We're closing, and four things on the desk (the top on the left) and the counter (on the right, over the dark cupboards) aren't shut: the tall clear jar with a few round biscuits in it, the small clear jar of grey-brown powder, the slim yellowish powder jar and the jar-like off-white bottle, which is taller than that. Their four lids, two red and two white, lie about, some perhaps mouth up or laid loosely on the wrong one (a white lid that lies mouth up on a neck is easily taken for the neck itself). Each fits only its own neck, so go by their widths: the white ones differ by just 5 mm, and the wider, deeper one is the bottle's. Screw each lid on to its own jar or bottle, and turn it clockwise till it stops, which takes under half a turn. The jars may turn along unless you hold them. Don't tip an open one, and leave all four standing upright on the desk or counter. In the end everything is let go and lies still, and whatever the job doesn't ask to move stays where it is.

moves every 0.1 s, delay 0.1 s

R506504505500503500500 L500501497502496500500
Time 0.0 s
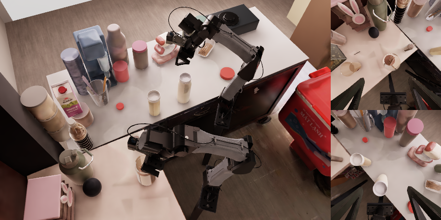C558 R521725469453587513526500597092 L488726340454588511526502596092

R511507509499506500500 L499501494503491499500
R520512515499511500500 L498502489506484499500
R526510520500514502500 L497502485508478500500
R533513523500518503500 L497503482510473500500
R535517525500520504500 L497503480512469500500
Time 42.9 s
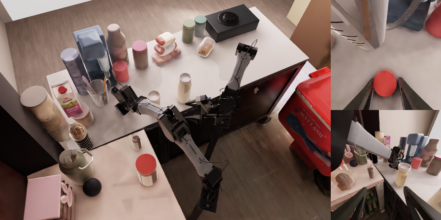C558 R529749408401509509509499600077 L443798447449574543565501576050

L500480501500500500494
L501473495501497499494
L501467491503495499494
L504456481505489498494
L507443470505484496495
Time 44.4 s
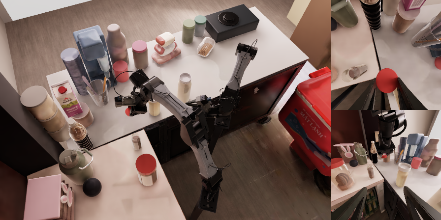C558 R529749408401509509509499600077 L465755410447585494474491596042

L529476452497453518500
L515507460492458515500
L501529471491469509500
L494544482491478504500
L494537486494486502500
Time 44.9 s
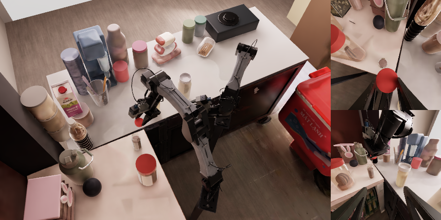C558 R529749408401509509509499600077 L476755395451575456432499573042

L496527485495489500500
L497512486496493501500
L498504490498496502500
L499499493
L500498493
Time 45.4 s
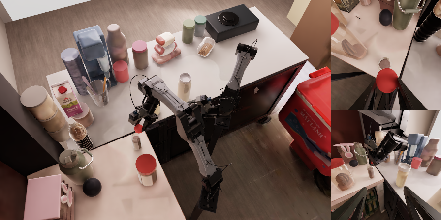C558 R529749408401509509509499600077 L474765393457574448424502565042

L500497492
L500497492
L499495494
L499494496
L499494497
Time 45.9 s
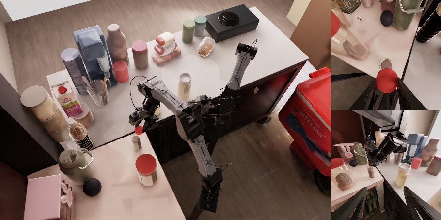C558 R529749408401509509509499600077 L475766391458572446424504565042

L500494498
L500493500
L501493500
L500494500
L500496501
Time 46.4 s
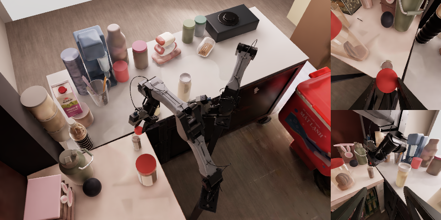C558 R529749408401509509509499600077 L474765391457572446424503565042

hold
hold
hold
R498502498501500500500 L498500496502500498500
R497504496502500500500 L495500491504500496500
R494506493504500499500 L493500486507500493500
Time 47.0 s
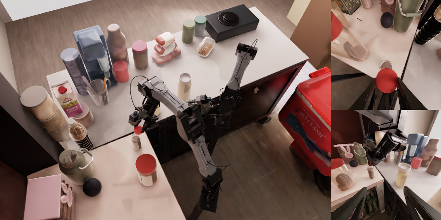C558 R528748408401508509509501600077 L474764390457573447423501564042

R493511490507500498500 L494502484510501489500
R490513487507500497500 L495504486512502486500
R489512485507499497500 L496507488512504484500
R487513484506499497500 L499511492510504485500
R487515483506498498500 L502514496509505487500
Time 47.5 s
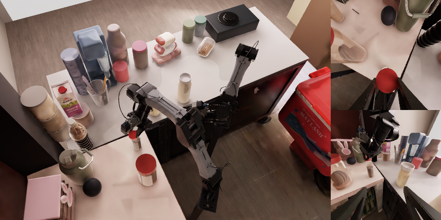C558 R525753404401510511511493599077 L468763383465583457421499562042

R485516481506498498500 L507515504506505490500
R485519481508498497500 L510515509503504492500
R483520480507498497500 L510512511502503495500
R482520480506498497500 L508511511501502496500
R482521480505498498500 L509511512501502496500
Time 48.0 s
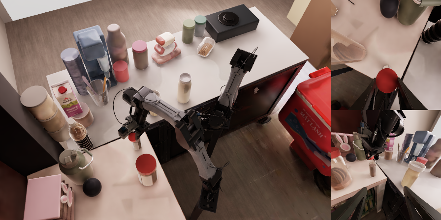C558 R518760397401512512511488599077 L468767382470587462422501563042

R482522480504498498500 L511511514501502497500
R481523481504498498500 L512512514498502499500
R480524482504498499500 L512514513496502500500
R479524482503498499500 L510513510493501503500
R480526483503497499500 L507512506491501505500
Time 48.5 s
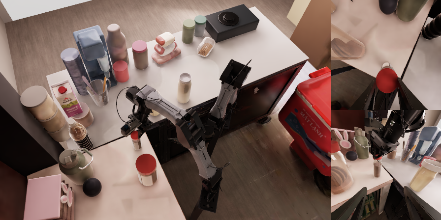C558 R509767389401512512511488599077 L471768386469587462423501564042

R480525484501497500500 L505512504489500506500
R480525485501497500500 L503512503488500506500
R479526487501497500500 L502512502487500507500
R479525489500497500500 L501515500486500506500
R478525491500497500500 L499516497487500504500
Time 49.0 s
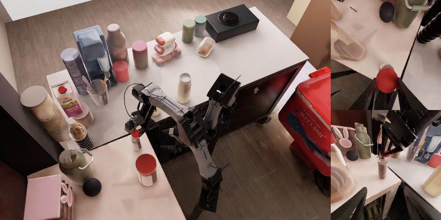C558 R500775383401510511511492599077 L471767387459579454423497564042

R478524493499497500500 L497514495489501502500
R478523496499497500500 L497512496491501500500
R478523499499497500500 L498511499493501498500
R477521503498497500500 L499512500494501497523
R477521506498498499500 L500513502495501497523
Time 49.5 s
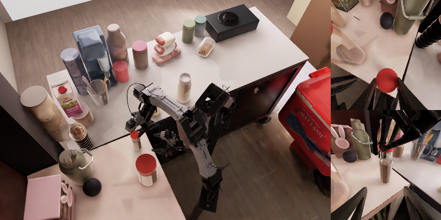C558 R490782383401508511511498599077 L470767385455573449423497564047

R486516503499497498500 L500512503496501497512
R495511499499497499500 L500512503496501497500
R501508496500497499500 L500512503497501497500
R502508497 L500512503497501497500
R502508498 L501507504497501497500
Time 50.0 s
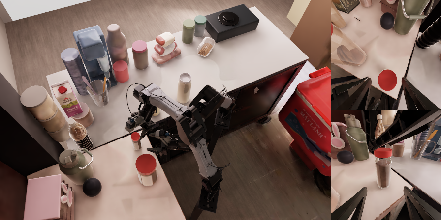C558 R484785385401508511511499599077 L470768385456573447423499564064

R502509498 L502498505
R502507499 L503489507
R502504499 L504483510
R502502500 L505480512
R502501500 L506479513
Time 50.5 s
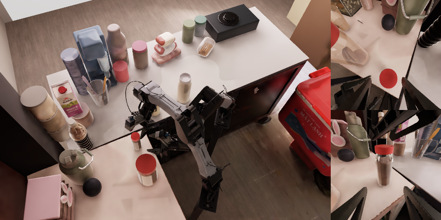C558 R484786384401509510510499599077 L471765385458572445423504564064

R502502501 L503483513509497501510
R502502501 L500487512516494501511
R501502501 L500493508522491497505
R501502502 L501495504526490493500
R501502502 L499496500530487489500
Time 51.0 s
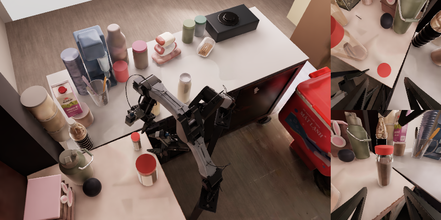C558 R484786384401508510510499600077 L471759389460578452421497561074

R501502501 L500493499532487488500
R501502501 L502493501533487487500
L504494502533488486500
L505495504531489486500
L504496505530490486500
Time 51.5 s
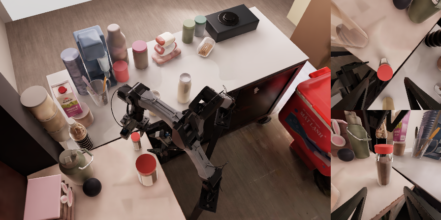C558 R485787384401509510510499600077 L469763385484595473409497542074

L505500506525492487500
L505504507521493488500
L505502509516497492500
L505500509511499495500
L505499507507501497500
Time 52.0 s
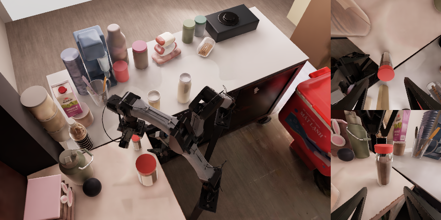C558 R485787384401509510510499600077 L469765384500600494405502530074

L504499505505501498500
L504499504504501498500
L503499503504501498500
L503499502503500499500
L502499501
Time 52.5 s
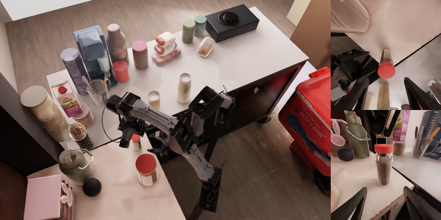C558 R485787384401509510510499600077 L470765386502600498405503531074

L502498500
L500496499
L500496499
L500496499
L500496499
L500496500
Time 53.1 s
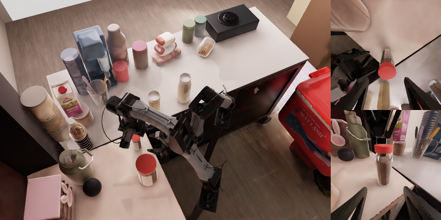C558 R485787384401509510510499600077 L470766386503600499405504530074

L500497500
hold
hold
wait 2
L501502500
L502503500
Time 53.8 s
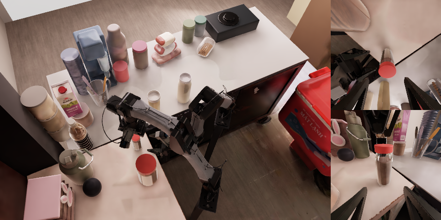C558 R485787384401509510510499600077 L470765386502600499405502530074

L502507500
L501509500
L501513500
L502514500
L502513499
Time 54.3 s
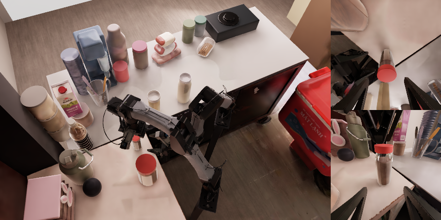C558 R485787384401509510510499600077 L470769386502600500405502530074

L502512499
R496499499 L501508500
R492497499500500501500 L500506501
R483498498500500503500 L500503501500501499493
R474497499500500504500 L500503501500501499493
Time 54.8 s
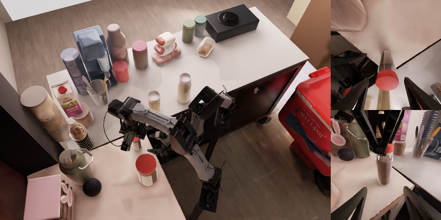C558 R484787384401509510509499600077 L470772386502600500405502530073

R468497499500500505500 L500503501500501499486
R467497499500499506500 L500503501500500499486
R471497498501499506500 L500503501500500499486
R474498498502499505500 L500503501500500499486
R480496497502499504493 L500503501500500499486
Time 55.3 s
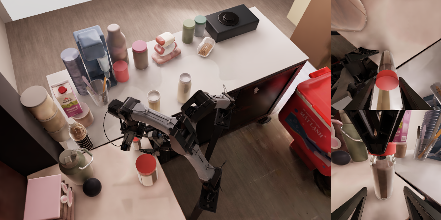C558 R474789385401504510510500599077 L470772386502600500405502530048

R485494497501499503493 L500503501500500499492
R490494497500499502486 L500503501500500499495
R492493497500500502488 L500503501
R493494498500500502486 L500503501
R493494499500501502486 L500503500499500499506
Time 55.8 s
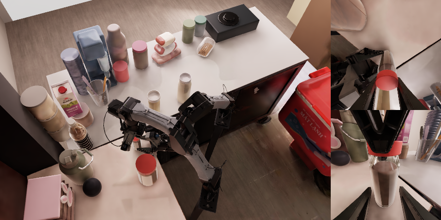C558 R471790385400502509509499600057 L470772386502600500405502530042

R493494499500501502489 L500506500499508500490
R495495499500501502495 L499510501500516500490
R496496500 L501510500499531499490
R497496500 L502509499499543499490
R498496499 L503509499498543498490
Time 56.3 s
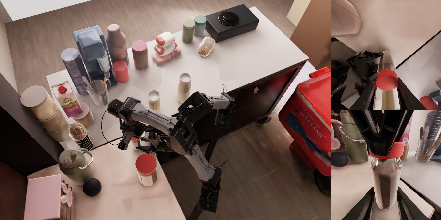C558 R470789385400501510510499600046 L470772386501600500411500546041

R499496499 L503510499498539498490
R499496499 L503510499498526498490
R499496499 L503510499498516498490
R499496499 L503510499498509498490
R500496499 L503510499499506498490
